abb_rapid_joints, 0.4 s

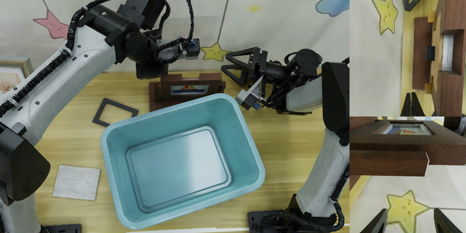R joints -6 128 50 79 -78 -91, 417 -189 101, 31 95 0, -2 0 100, 62. L joints -35 122 112 -56 12 54, 397 -16 146, 21 -41 -89, -98 -2 -22, 2. Camera 59 -5 726, 32 -5 -95, -6 -100 3
T_ROB_R: MoveAbsJ [-6.1,128.4,50.0,79.2,-77.9,-90.6], vmax, fine, tool0;
T_ROB_R: g_MoveTo 61.8;
T_ROB_L: MoveAbsJ [-35.3,122.1,112.4,-55.6,12.4,53.6], vmax, fine, tool0;
T_ROB_L: g_MoveTo 2.2;

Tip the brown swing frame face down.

T_ROB_R: MoveAbsJ [-6.0,128.2,49.6,78.2,-79.1,-90.7], vmax, fine, tool0;
T_ROB_R: g_MoveTo 61.5;
T_ROB_L: MoveAbsJ [-35.7,122.9,112.0,-54.5,11.9,54.0], vmax, fine, tool0;
T_ROB_L: g_MoveTo 2.7;
